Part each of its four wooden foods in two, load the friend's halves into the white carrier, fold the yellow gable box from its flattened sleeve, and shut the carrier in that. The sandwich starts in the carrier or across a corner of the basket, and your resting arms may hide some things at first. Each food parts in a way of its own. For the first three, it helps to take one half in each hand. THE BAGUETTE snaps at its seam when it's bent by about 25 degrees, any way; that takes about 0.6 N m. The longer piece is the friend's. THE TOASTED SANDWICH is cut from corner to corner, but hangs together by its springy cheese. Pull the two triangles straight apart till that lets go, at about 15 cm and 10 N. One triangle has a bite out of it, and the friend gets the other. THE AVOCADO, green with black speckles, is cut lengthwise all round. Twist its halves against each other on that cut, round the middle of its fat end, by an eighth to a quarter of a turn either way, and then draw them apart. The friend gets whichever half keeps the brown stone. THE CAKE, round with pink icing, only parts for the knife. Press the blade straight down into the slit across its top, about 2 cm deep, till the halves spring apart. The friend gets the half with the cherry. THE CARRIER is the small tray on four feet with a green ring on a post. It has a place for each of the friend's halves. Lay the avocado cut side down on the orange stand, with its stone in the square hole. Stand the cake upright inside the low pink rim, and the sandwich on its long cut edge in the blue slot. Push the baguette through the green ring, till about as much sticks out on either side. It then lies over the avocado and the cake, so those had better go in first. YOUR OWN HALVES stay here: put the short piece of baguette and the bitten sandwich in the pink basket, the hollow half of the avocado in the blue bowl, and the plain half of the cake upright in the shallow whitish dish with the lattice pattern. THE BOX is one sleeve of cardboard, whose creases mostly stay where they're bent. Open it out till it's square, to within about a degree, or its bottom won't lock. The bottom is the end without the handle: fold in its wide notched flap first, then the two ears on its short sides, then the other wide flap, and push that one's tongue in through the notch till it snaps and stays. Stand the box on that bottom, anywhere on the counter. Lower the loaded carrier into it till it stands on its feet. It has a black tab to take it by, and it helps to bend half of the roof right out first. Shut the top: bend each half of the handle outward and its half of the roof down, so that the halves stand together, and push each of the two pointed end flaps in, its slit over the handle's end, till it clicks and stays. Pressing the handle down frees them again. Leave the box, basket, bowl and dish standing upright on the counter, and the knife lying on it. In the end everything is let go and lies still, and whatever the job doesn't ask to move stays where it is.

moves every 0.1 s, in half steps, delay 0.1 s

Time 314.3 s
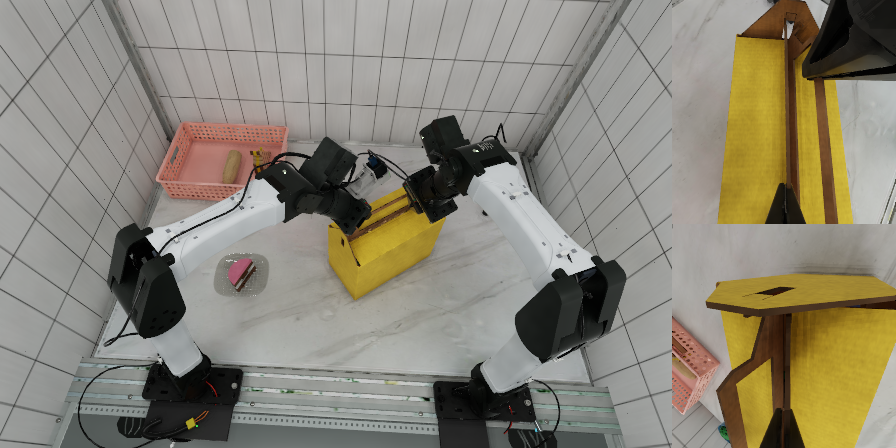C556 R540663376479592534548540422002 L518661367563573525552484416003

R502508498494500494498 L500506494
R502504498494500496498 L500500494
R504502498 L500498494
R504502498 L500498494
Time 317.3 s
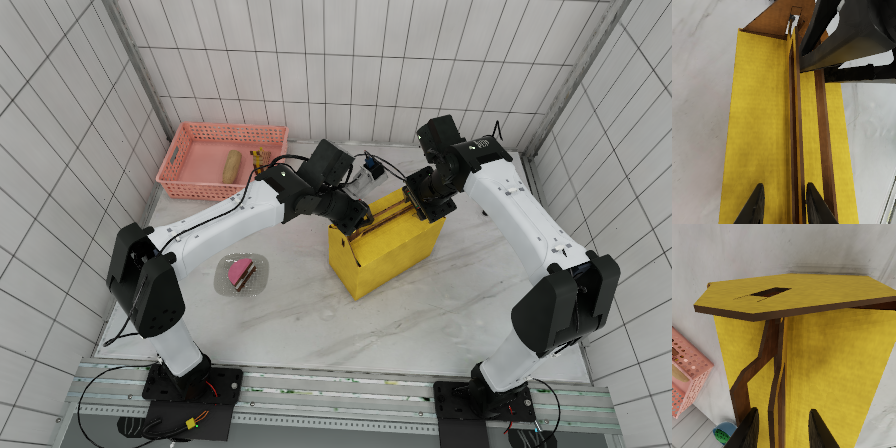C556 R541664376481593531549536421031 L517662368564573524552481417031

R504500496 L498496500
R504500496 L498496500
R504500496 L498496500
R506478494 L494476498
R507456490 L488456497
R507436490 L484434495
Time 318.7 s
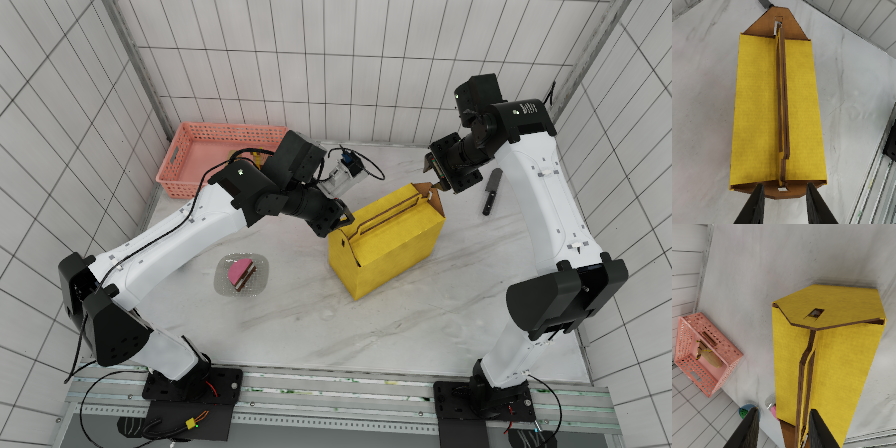C556 R549646381473589536546545424031 L504650358564572525551485415031

R540512538535476522500 L450530469532498498500
R534508532539476520500 L459534478532496494500
R530512530545476517469 L484534501530496492489
R524516527545478513469 L507528520527496490489
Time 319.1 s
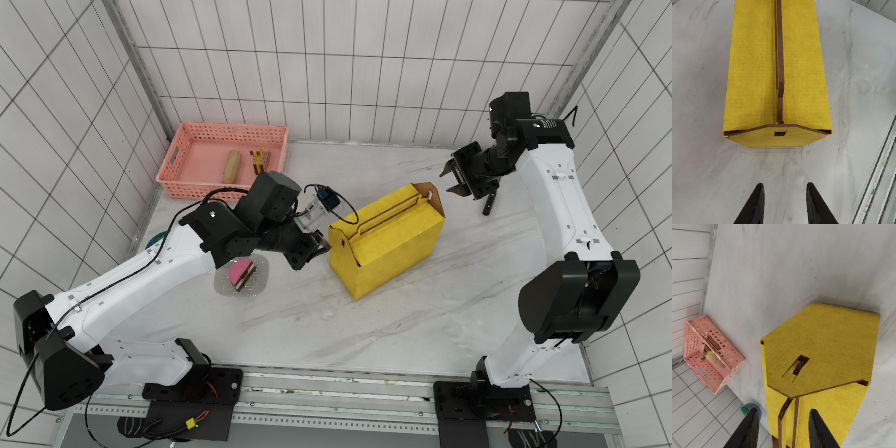C556 R559654386463584540545553429022 L494659349563572531551492414029

R519520523543480511487 L520526529525496490493
R509500521537484508500 L520510527521496491500
R497494518532486506500 L520496525520496493500
R489490509530488504500 L519488523518498493500
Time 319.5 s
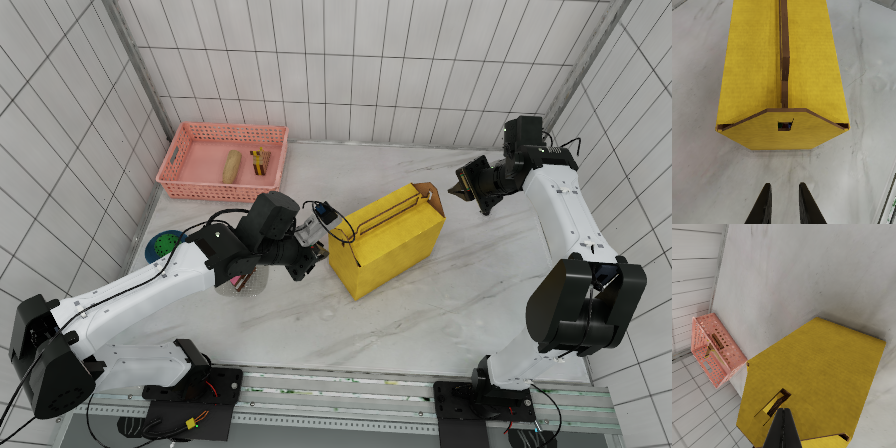C556 R564663388457578546546562437000 L495667350563569535552496415021

R488498501524490505500 L515494519514498495500
R490498499520494503500 L511504515510498497500
R492494500520494503500 L509506513508498500500
R492488500518494503500 L509506513506498500500
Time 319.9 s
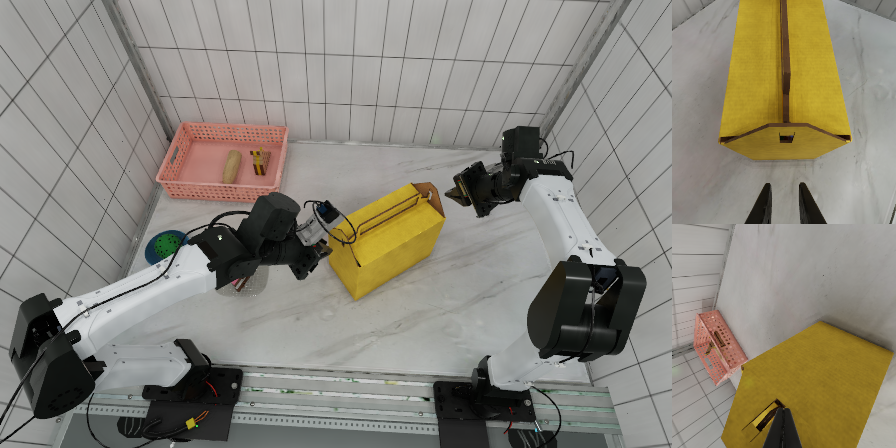C556 R563666388455575548547566441000 L496666351565565538552498414021

R490486499516494503500 L509502511506498500500
R490486499514496501500 L507500512506498502500
R488490495514496501500 L505500510506498502500
R488492493512496501500 L505500510506498502500
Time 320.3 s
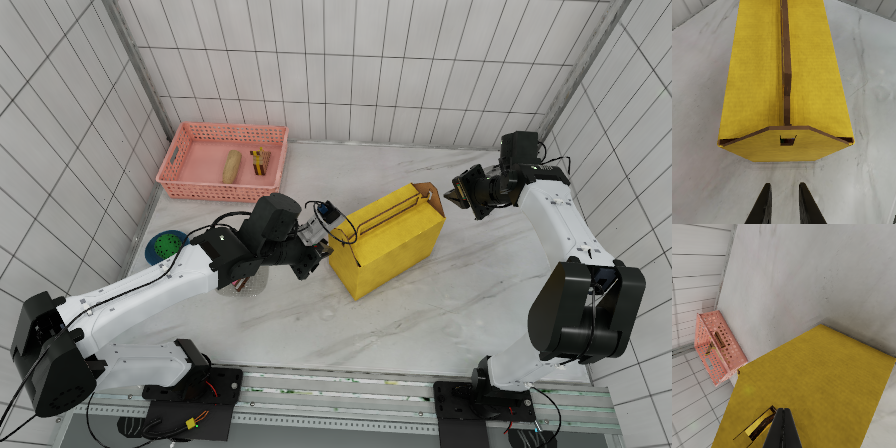C556 R563668388455574550547567443000 L497667352566565538552498414021

R490488493512496501500 L505498510506498502500
R490484497512496501500 L505498510506498502500
R492480496512496501500 L505498510506498502500
R492480496510498501500 L505498510506498502500
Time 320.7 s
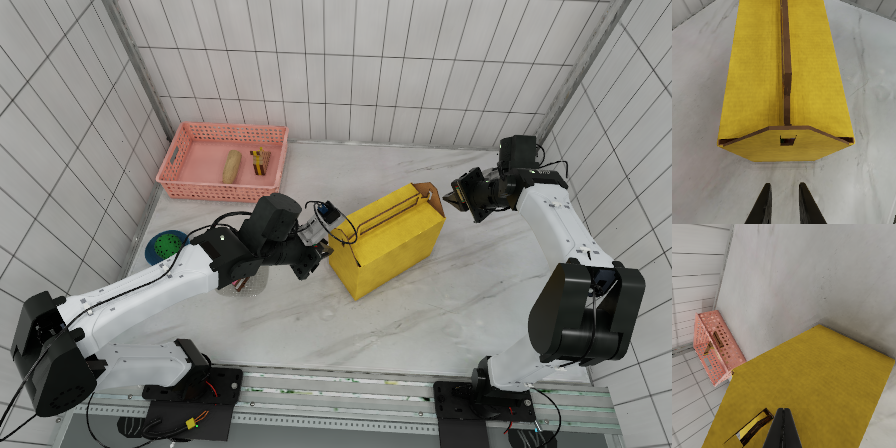C556 R562669388455574550547568443000 L497667352566565538552498414021

R492480494510498501500 L505498510506498502500
R492482494510498501500 L504498508506498500500
R492480494510498501500 L502496506
R494482494510498501500 L502496504
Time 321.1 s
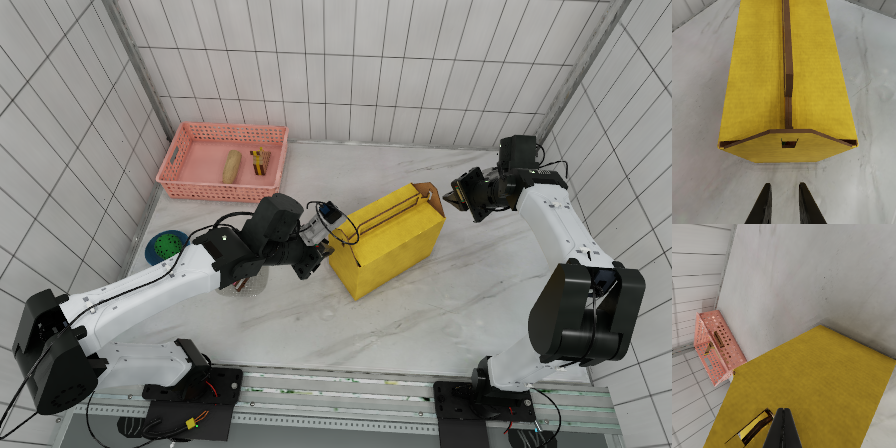C556 R562669388455573551547568444000 L497667352565565539552499415021

R494482494508498502500
R494482494508498502500
R494482494508498502500
R494482494508498502500
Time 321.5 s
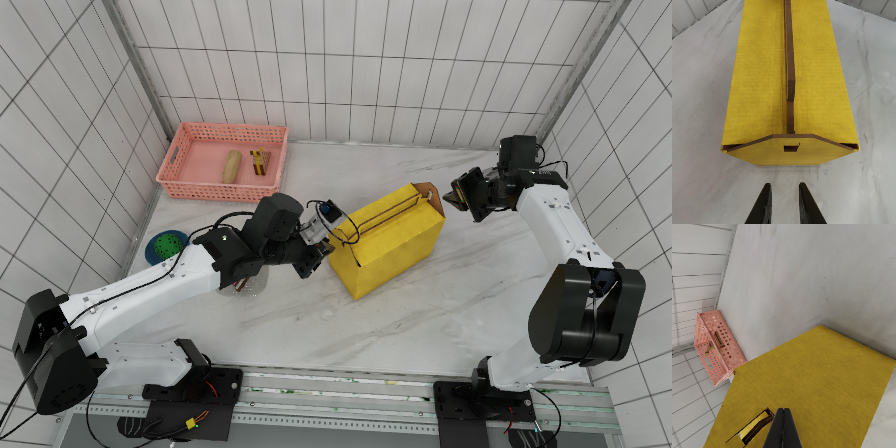C556 R562669388455573551547568444000 L497667353565564540553500415021

R494482494508498502500
R494484496508498502500
R494490498506498502500
R494498500
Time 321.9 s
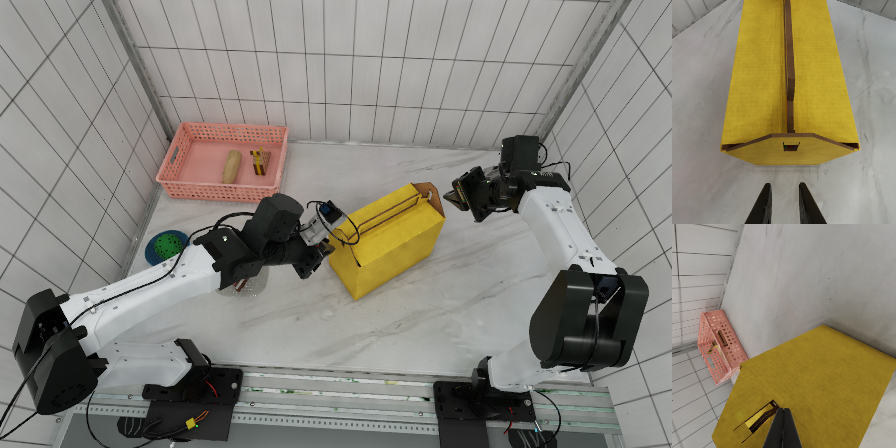C556 R562667387455572553547569446000 L497667353565564540552500415021

R494502500
R496500500
R496498500
hold
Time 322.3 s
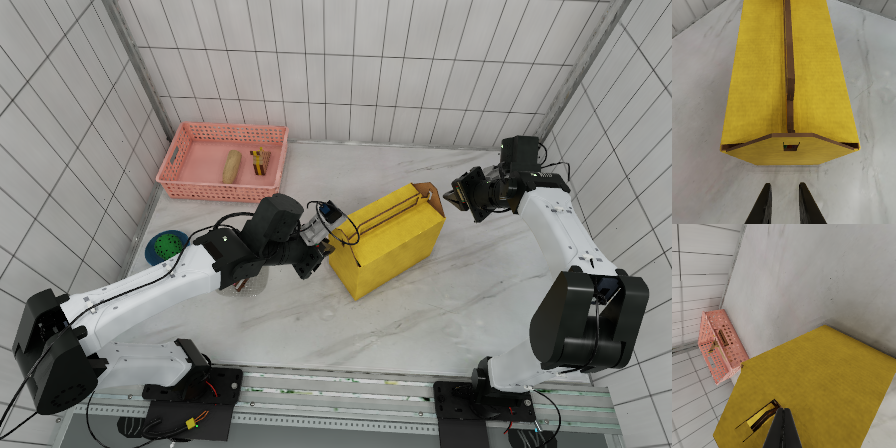C556 R562667387455572553548570446000 L497667353565564540552500415021

hold
hold
hold
hold
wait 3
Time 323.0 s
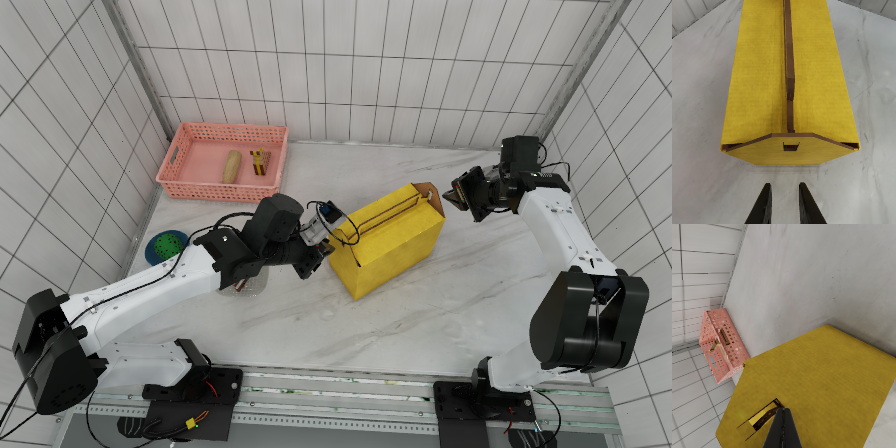C556 R561667387454571553547570447000 L497667353565564540552500415021

hold
R498496498 L504492502
R494492496500498500500 L510486501
R492488494 L514480505
R490484495500496500500 L516472507
R487482491 L521472515
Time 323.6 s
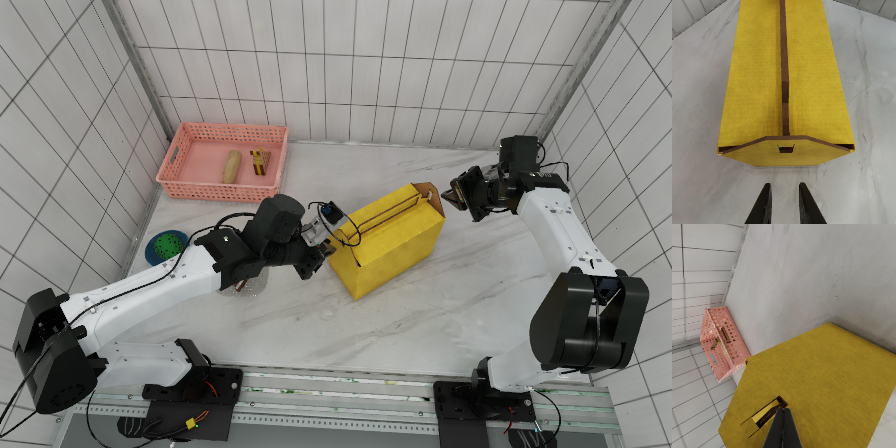C556 R560666387453571553548571448000 L498666352566564540552501414021

R483480487 L523478517
R479478485 L527488518
R479480485 L527494518496496502500
R489488489 L519496513
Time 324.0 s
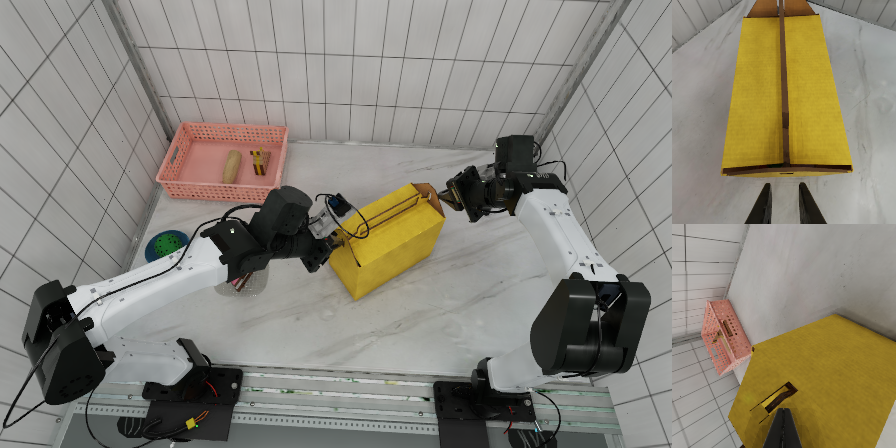C556 R557664385452570553548571450000 L502663355566563541551501414021

R493498490 L517496513
R493506490494504498500 L517494515
R491510489494504498500 L521494517
R491512487496504498500 L521496517
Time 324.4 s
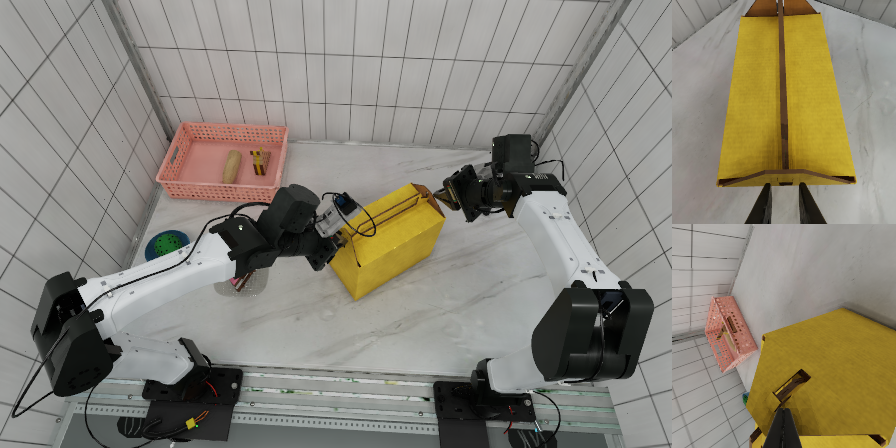C556 R554662384451569553548572450000 L504664356565564540552502414021

R491512489 L521496517
R493510490 L523496519
R496508496 L521494517
R500508498 L517490515
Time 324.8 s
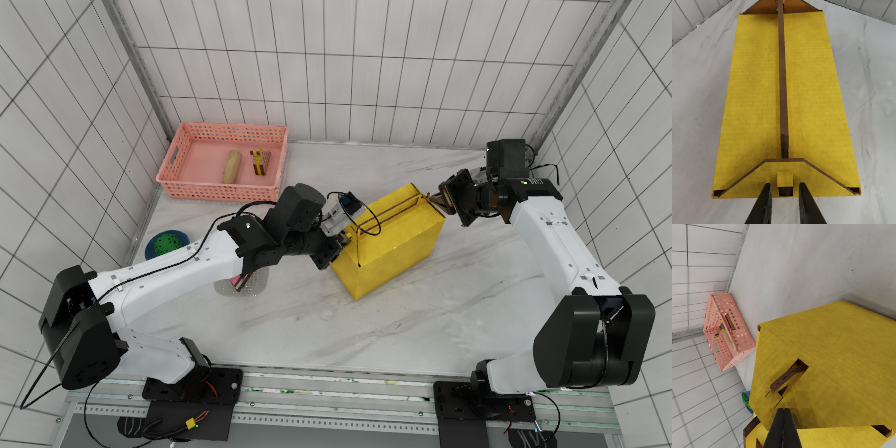C556 R552663382451570553548572449000 L506666357564565540552501414021

R500508498 L513488511
R500508498 L513486511
R500508498 L513486511
R500508498 L511486511
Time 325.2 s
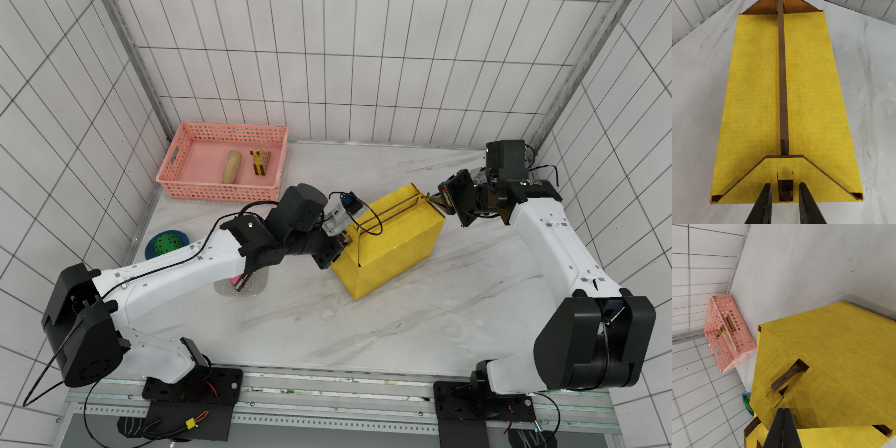C556 R552663382452569554547572449000 L506666357564565540552501414021

R500508498 L511488511
R500508496 L511488509
R500508496 L511488509
R500508496 L511488509
R500508496 L511488509
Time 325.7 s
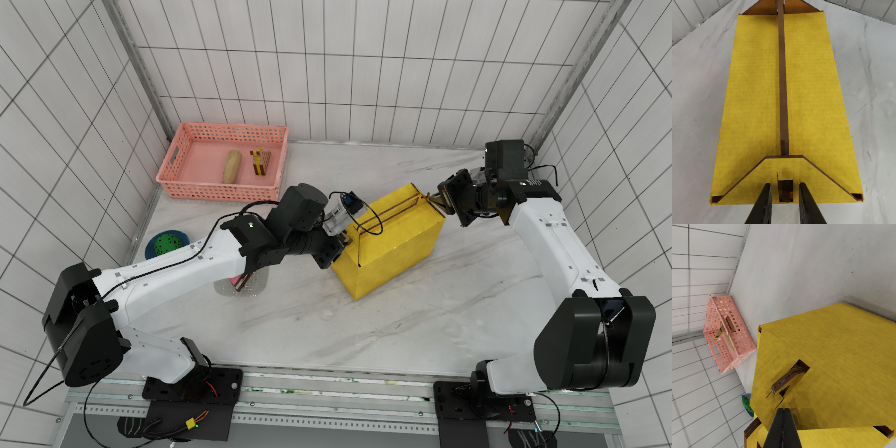C556 R552663382452570554548572449000 L507666357564565540552502414021

R500508496 L511488509
R500508496 L509488509
R500508496 L506492508
R500508496 L504496504
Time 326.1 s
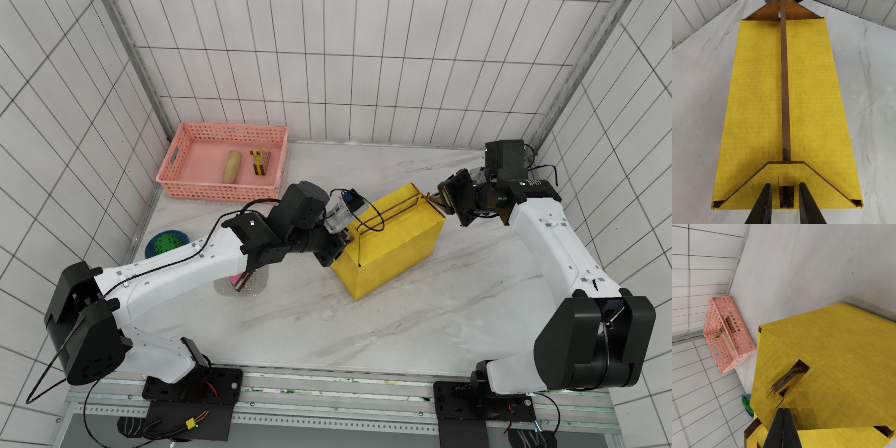C556 R552663382453570554548572449000 L507665358565565540552501415021

R500508496
R500508496
R500508496
R500508496
R500506496
R500506496
R500506496
R500506496
R500506496
R500506496
R500506496
R516504507 L485498491
R533500516 L467496482
R550498527 L452494471
R556490537 L438494462
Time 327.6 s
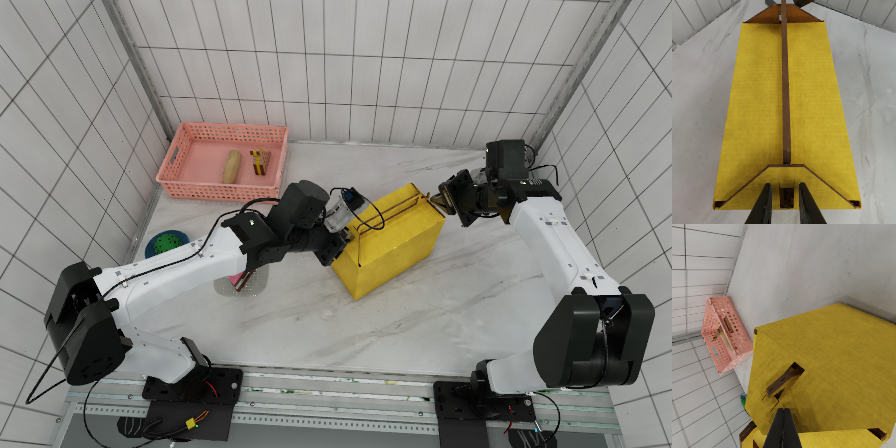C556 R554665383453571552548570447000 L507664357565564541553500415021

R540476536506496500500 L448502465
R534454538514496499540 L450506467494500506529
R530444538518494499540 L450514471493500510529
R535444542518496499536 L448516469493500510517
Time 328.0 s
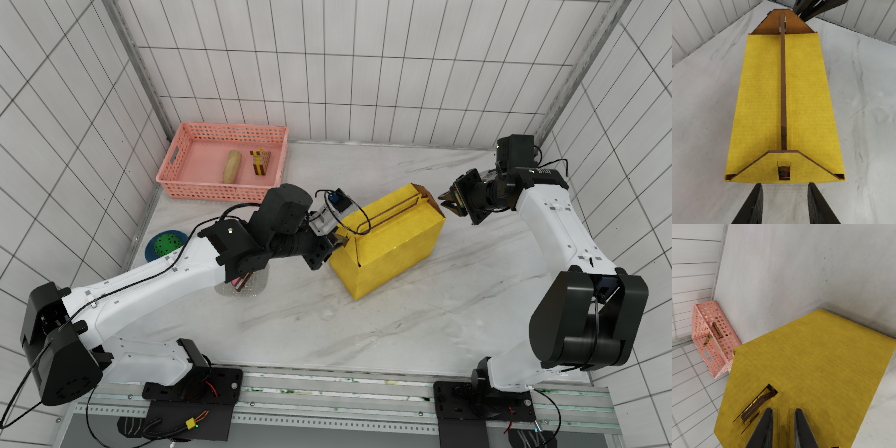C556 R560667384452574547547567442026 L502659354567560543553501415041

R530454538518498497512 L454516473492502508500
R526460532516498497506 L458516472492502508500
R524460531514498499500 L462522474493502510500
R528456534516498499500 L462522472493504510500
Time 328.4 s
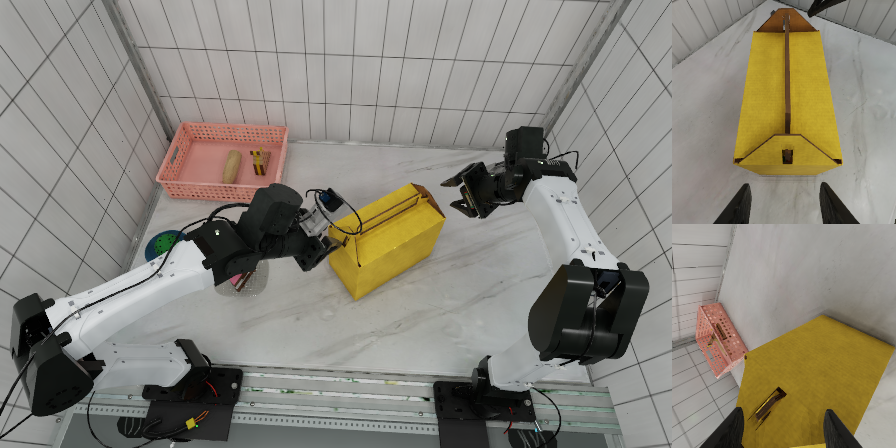C556 R562664386452574547548567443050 L499657353567560544554501416049

R528456536518500499500 L462518472492504508500
R526458534516498497500 L462516472494504508500
R526458534516498497500 L464516472494504508500
R524460535516498497500 L470518472494504508500
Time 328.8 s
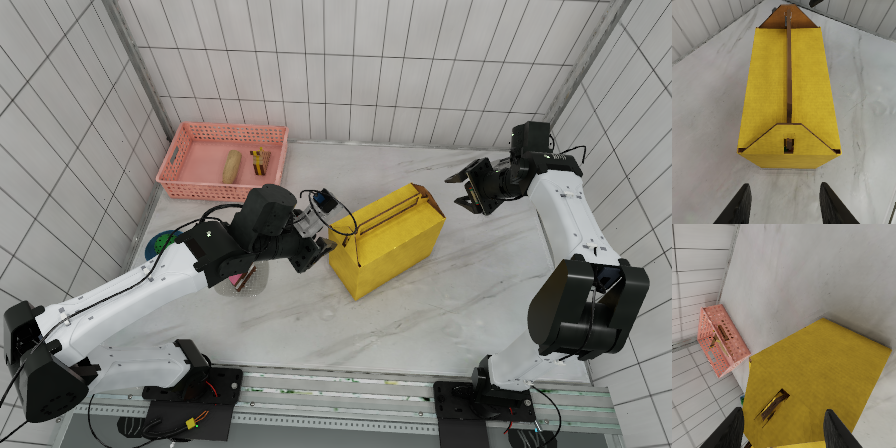C556 R565663388452574547548567443050 L496656351566561544555501416049

R522464529516500499500 L472522476492504508500
R518468527516500499500 L477524479492504508500
R516468527516500499500 L479524481492504508500
R516468527518500499500 L481522481494504506500
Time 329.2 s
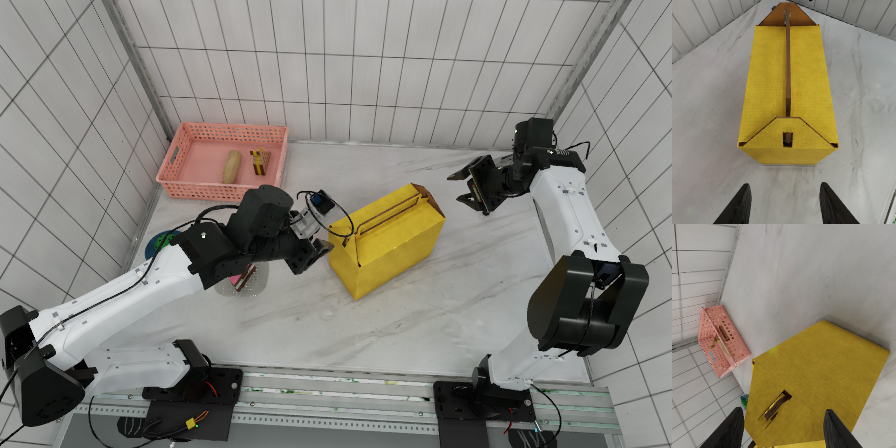C556 R565662388452574547548567443050 L495655350566562544555501416049

R516468529518500499500 L481522483494504506500
R516468529518500499500 L481520483494504506500
R516468529518500497500 L481520483494504506500
R516468529518500497500 L481520483494504506500
R516468529518500497500 L481520483494504506500
R516468529518500497500 L481520483494504506500
R516468529518500497500 L485520485496504504500
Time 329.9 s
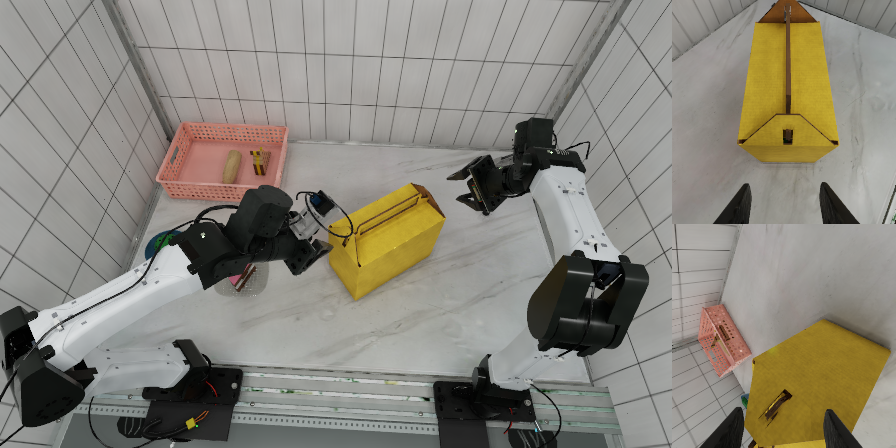C556 R565662388452574547548567443050 L494656350565562543555501416049

R516470527516500497500 L489516487496504504500
R511478521514500499500 L496512492
R505488514508500500500 L500506496
R500496508 L500504498
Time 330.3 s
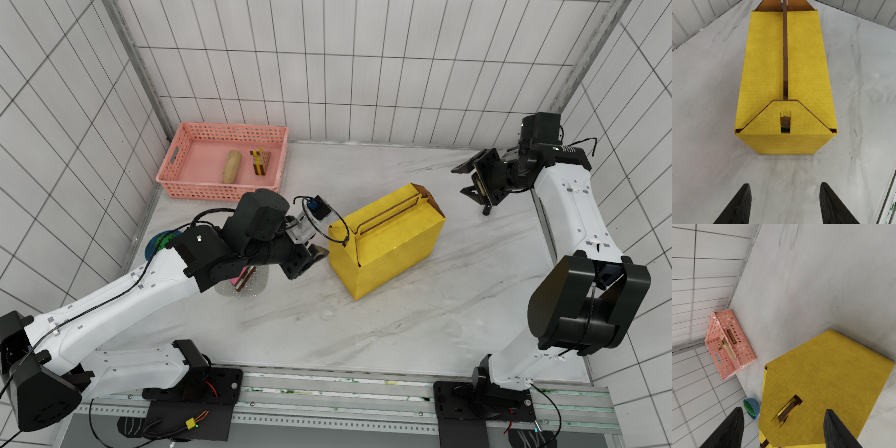C556 R567658391453572551548570447050 L492658348565564541554501416049

R500496506
R500496506
R500498506
R500498506
R500498506
R500496506
R500498506
R500498504
R500498504
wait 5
